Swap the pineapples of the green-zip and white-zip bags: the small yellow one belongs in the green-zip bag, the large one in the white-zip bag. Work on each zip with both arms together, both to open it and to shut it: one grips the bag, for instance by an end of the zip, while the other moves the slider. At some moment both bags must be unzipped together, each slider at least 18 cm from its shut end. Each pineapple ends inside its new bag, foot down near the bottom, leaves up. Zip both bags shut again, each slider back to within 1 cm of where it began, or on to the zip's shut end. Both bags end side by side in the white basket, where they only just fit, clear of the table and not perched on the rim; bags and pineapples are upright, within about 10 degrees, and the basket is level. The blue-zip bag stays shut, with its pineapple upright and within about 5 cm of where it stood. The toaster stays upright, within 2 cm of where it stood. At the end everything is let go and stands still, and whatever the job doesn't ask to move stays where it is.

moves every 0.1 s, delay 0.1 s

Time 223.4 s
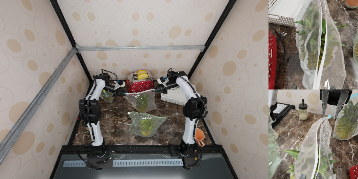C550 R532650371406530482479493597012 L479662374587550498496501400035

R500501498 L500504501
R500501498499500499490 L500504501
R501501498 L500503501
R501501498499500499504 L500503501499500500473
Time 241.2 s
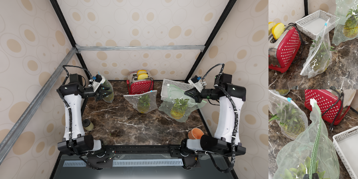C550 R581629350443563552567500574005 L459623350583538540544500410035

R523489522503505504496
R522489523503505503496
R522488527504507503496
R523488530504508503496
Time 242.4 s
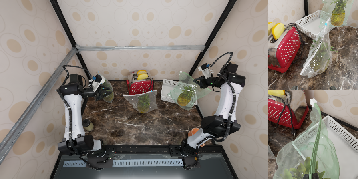C550 R606629379460562568587501550005 L459623350583538540544500410035

R518490539503513500496
R517489536503512500496
R517490537503513500496
R517490533503513500496
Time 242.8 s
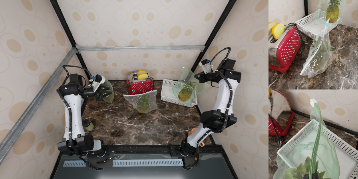C550 R612629391469562572592501538005 L459623350583538540544500410035

R515489530504512500496
R514489526504510500496
R512489522505509500496
R510489518505507500496
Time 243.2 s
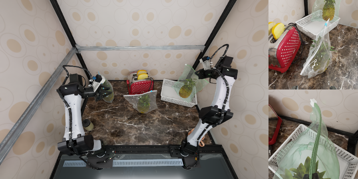C550 R617629400478562576596501527005 L459623350583538540544500410035

R506489513504505500496
R505488512505504499496
R503488511505503499496
R503490510504503499496
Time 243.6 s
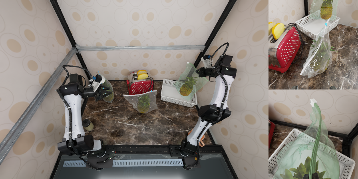C550 R620629404482560578598501522005 L459623350583538540544500410035

R503490511505503499496
R504490512505503499496
R502490509505502499496
R501491508504501499496
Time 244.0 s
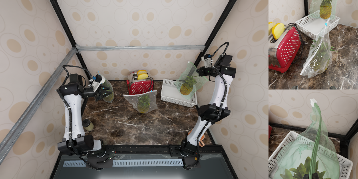C550 R622629406485560579598501518005 L459623350583538540544500410035

R500490506504501499496
R499490505504500499496
R498490504504500499496
R497490504504499499496
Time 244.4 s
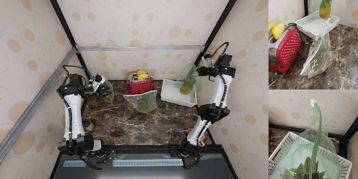C550 R623629407485560579599502517005 L459623350583538540544500410035

R498490503504500499496
R498492502503500499496
R499496501
R500497500
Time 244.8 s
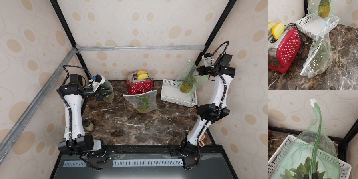C550 R622627408486557581599500517005 L459623350583538540544500410035

R500498499
hold
hold
hold
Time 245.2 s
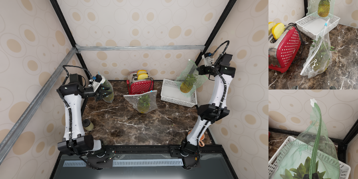C550 R622626408486557581599500517005 L459623350583538540544500410035

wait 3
R502515501498500500496
R505529503
R507537502497499499496
R510527502501499497496
R514512500506499495496
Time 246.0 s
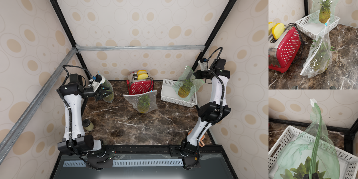C550 R622642409483564575598506517005 L459623350583538540544500410035

R516504497509499495496
R515496495509500495496
R513493496509499495496
R509491497509498496496
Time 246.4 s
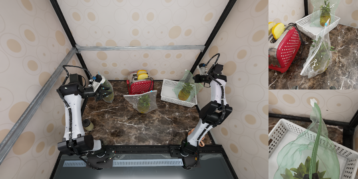C550 R626652408485565575599505516005 L459623350583538540544500410035

R507493496507497497496
R506493495506497497496
R505493495506498498496
R503495495505498498496
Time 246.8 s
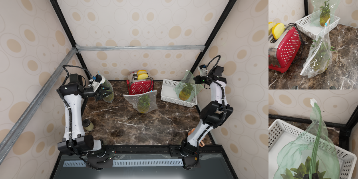C550 R629654409486562577599502516005 L459623350583538540544500410035

R503497494503498498496
R504499495502498498496
R505502494
R504501493
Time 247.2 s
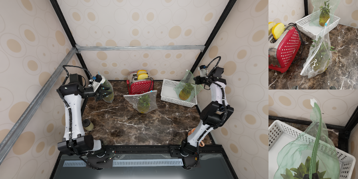C550 R629654409486561578599501517005 L459623350583538540544500410035

R503500493
R503497493
R503497493
R503496493
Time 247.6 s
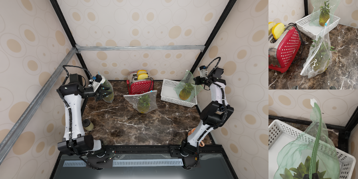C550 R629655409486560578599501517005 L459623350583538540544500410035

R503497493
R502497493
R500498495
R499499497
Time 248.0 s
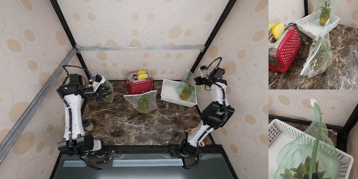C550 R630654408486560579598500518005 L459623350583538540544500410035

R499501498
hold
hold
hold
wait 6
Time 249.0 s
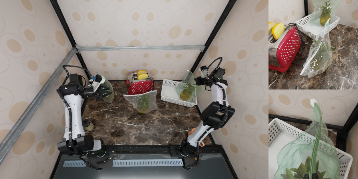C550 R630654407486560579598499518005 L459623350583538540544500410035

R499500500500500501531
R499500500500500501531
R500479498500500501521
R500458496
R493448493502496500500
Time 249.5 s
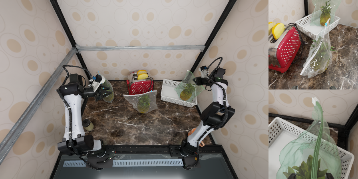C550 R630651406486561578598500518034 L459623350583538540544500410035

R485458491501493502500
R472496487496487505500
R462514486494482506500
R465517489496483504500
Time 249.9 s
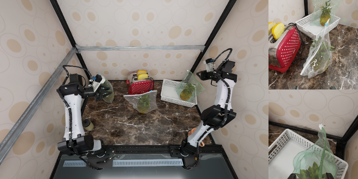C550 R626635402480556580597499524034 L459623350583538540544500410035

R461508488499482503500
R455499487503480502500
R458496489504481502500
R457497488504480502500
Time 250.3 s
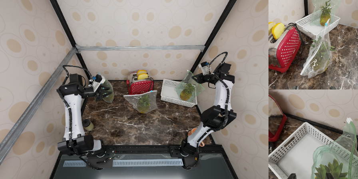C550 R616639398466557574592504539034 L459623350583538540544500410035

R456500488504479503500
R461503489502481503500
R457502488502480503500
R455501486503479503500
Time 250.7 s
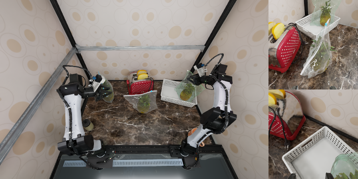C550 R604638394452554569583505555034 L459623350583538540544500410035

R460501487503482503500
R458501485503481503500
R457500484503480503500
R461501486502482503500
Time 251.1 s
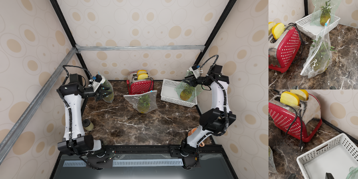C550 R593638390439551561572504569034 L459623350583538540544500410035

R458502485502480504500
R457503483502480504500
R461503485501482504500
R459502483501481504500
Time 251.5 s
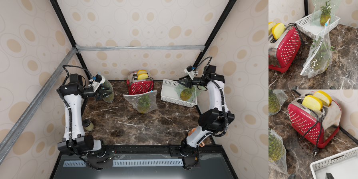C550 R583638386429548552561504579034 L459623350583538540544500410035

R458501482502480504500
R462501484502482504500
R460501483501481505500
R459502483501480505500
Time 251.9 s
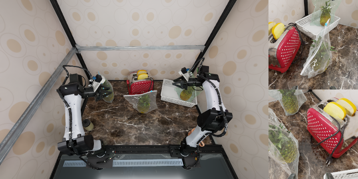C550 R570638381419545538544502590034 L459623350583538540544500410035

R464503485500482504500
R462503486500482504500
R465505489500483505500
R465507490499483505500
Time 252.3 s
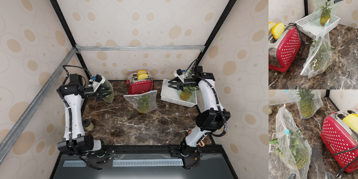C550 R559636375413542525527500596034 L459623350583538540544500410035

R475507495498487504500
R479506496498489503500
R481505496498491503500
R480505495497491503500
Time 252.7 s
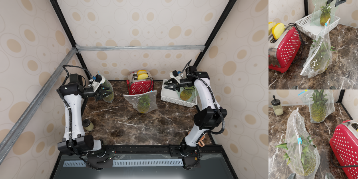C550 R552637372410541515515498599034 L459623350583538540544500410035

R481506497497491503500
R484506499496492503500
R486507499496493503500
R486507499496494503500
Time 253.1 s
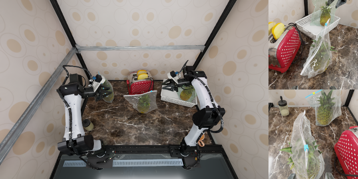C550 R547637371409539509508497600034 L459623350583538540544500410035

R486506498496494503500
R486506499496494502500
R489507500496495502500
R492507502495496502500
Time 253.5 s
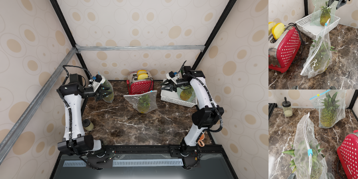C550 R545636369408539505504496600034 L459623350583538540544500410035

R494507502495497502500
R494507503495498502500
R494507503495498502500
R494507503495498502500
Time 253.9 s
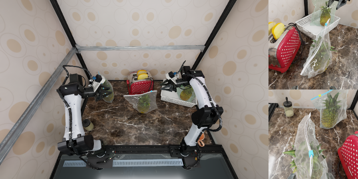C550 R544636369408539504503496600034 L459623350583538540544500410035

R495507503495498501500
R497504501497499501500
hold
R500498498
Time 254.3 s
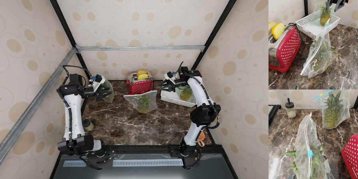C550 R543639370407538501501501600034 L459623350583538540544500410035

R500498498
R500499499
hold
hold
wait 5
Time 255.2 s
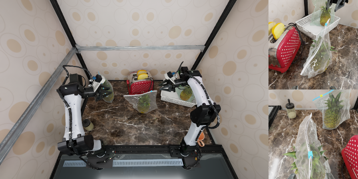C550 R543639370407537501501501600034 L459623350583538540544500410035

R500498499
R500498499
hold
hold
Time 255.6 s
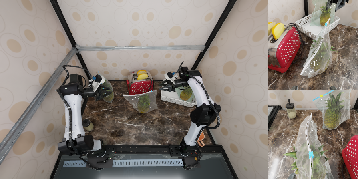C550 R543638370407537501501500600034 L459623350583538540544500410035

hold
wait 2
R488510500500499500500
R478517500500498500500
R478517500
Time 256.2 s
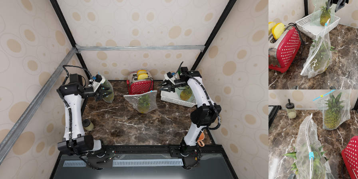C550 R541640369407537500500501600034 L459623350583538540544500410035

R480513505
R484510507503501499500
R485510507503501499500
R487508506503501499500
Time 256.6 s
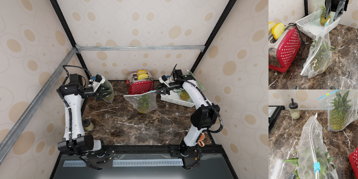C550 R534645368407536496497502600034 L459623350583538540544500410035

R491509507502502498500
R493507507502502498500
R493506507503502498500
R494506506502502498500
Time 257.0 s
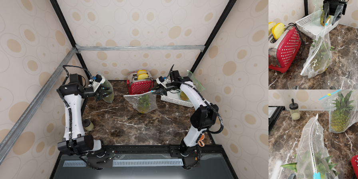C550 R530648368407535496496502600034 L459623350583538540544500410035

R495506505502503498500
R495506505502503498500
R496506505502503497500
R497503507503502497500
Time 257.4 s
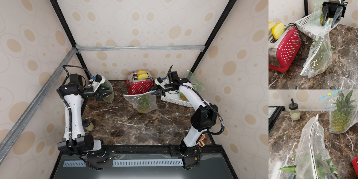C550 R528649367406535496496502600034 L459623350583538540544500410035

R500502507502502497500
R501502506502502497500
R501502506502502498500
R501502506502502498500
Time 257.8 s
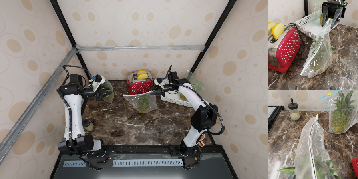C550 R527650368407535496496502600034 L459623350583538540544500410035

R501502506502502498500
R501501504
R501501503
hold
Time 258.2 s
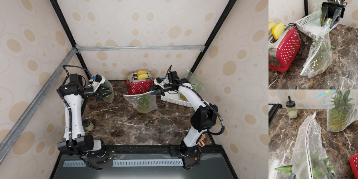C550 R527650369407537498498500600034 L459623350583538540544500410035

hold
R500499501500500500465
R500499501500500500465
R500499501500500500486
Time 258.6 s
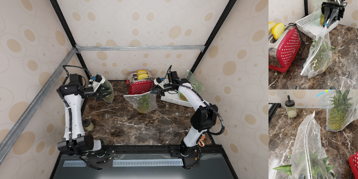C550 R527650369407537498498500600011 L459623350583538540544500410035

R500499500500500500492
R500500500500500500492
R500500500500500500492
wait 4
R500485500
R501471500
R505454500500502500492
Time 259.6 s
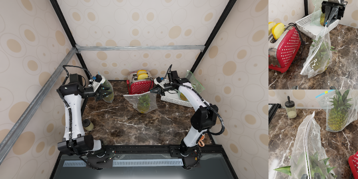C550 R527648369407538499499499600009 L459623350583538540544500410035

R509448498498504501492
R514448495495506501492
R518450495493507501492
R527465498491513501492
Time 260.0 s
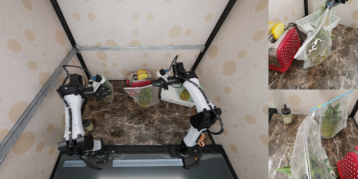C550 R529631370408538504502493600009 L459623350583538540544500410035

R534479499491517502492
R541494501490521502492
R544492502495523502492
R531487503501517502492
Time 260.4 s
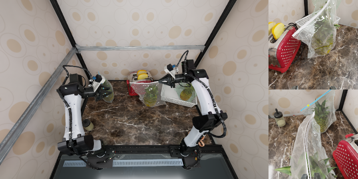C550 R541623370410540519522502598009 L459623350583538540544500410035

R530486509504516502492
R532489515504516502492
R531495517502515502492
R536494519503516502492
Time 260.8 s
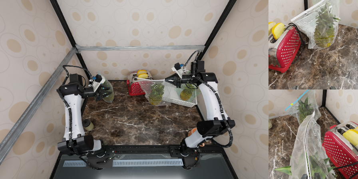C550 R552622373415540535539502592009 L459623350583538540544500410035

R536492519504516502492
R534490517505515502492
R536489518506516501492
R536488519506517501492
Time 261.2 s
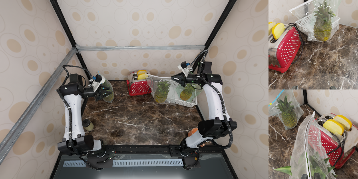C550 R564623379423541549555504583009 L459623350583538540544500410035

R534489517505516501492
R537489519506517501492
R538488520506518500492
R535488519506517500492
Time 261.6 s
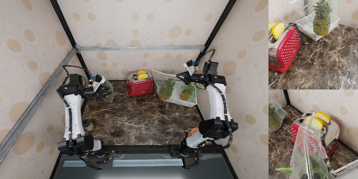C550 R575623385433541562569504573009 L459623350583538540544500410035

R531488526506515500492
R528489534506514500492
R523490534506511500492
R521492539506510500492
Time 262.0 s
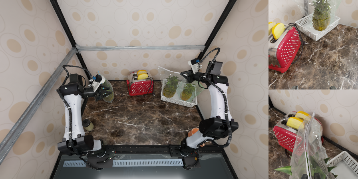C550 R584622391443541571579504562009 L459623350583538540544500410035

R517491537506509500492
R514488533507508499492
R511487530507507499492
R510486526508506499492
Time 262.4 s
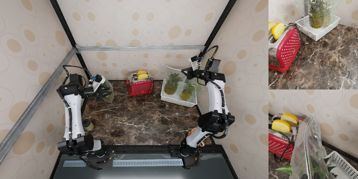C550 R589624400449542575584504554009 L459623350583538540544500410035

R507487523507504499492
R504488518507503499492
R503488516507502499492
R502488515507502500492
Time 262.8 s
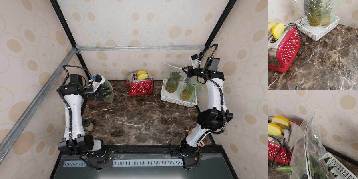C550 R591624405453542578586503550009 L459623350583538540544500410035

R502487517507501500492
R502487518507501499492
R502487518507502499492
R501489514507501499492
